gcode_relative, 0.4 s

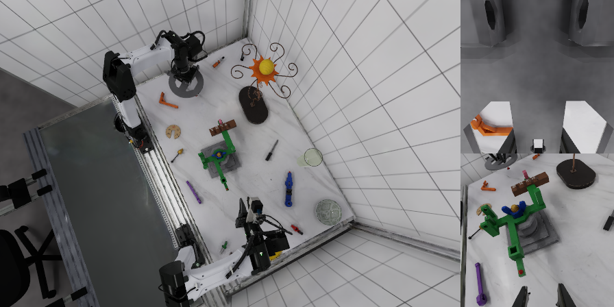R 322 -219 208, 20 84 -51, 90 -37 -25, 27. L 333 414 98, -8 1 -100, 63 -77 -6, 35. Camera 297 -149 976, 8 16 -98, 89 -45 0

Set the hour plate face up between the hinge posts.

T1 G91 G1 X0.0 Y0.0 Z0.0 A0.0 B0.0 C0.0 S26.5
T2 G91 G1 X16.1 Y-30.7 Z36.8 A5.5 B-4.1 C-5.0 S0.0
